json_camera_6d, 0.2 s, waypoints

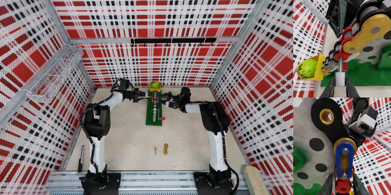R 88 11 823, -100 -3 4, 1 -93 -36, 31. L -5 -7 843, 89 10 45, -5 99 -11, 18. Camera 806, -1 -64 -77
{"right": {"position": [0.088, 0.011, 0.823], "rotation": [-0.044, 0.363, -0.931, 0.011, -0.931, -0.364], "gripper": 0.031}, "left": {"position": [-0.005, -0.007, 0.843], "rotation": [0.453, -0.074, -0.889, -0.054, 0.992, -0.110], "gripper": 0.018}}

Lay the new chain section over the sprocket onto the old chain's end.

{"right": {"position": [0.089, 0.006, 0.828], "rotation": [-0.079, 0.347, -0.935, 0.022, -0.937, -0.349], "gripper": 0.030}, "left": {"position": [0.001, -0.007, 0.843], "rotation": [0.449, -0.077, -0.890, -0.046, 0.993, -0.110], "gripper": 0.003}}
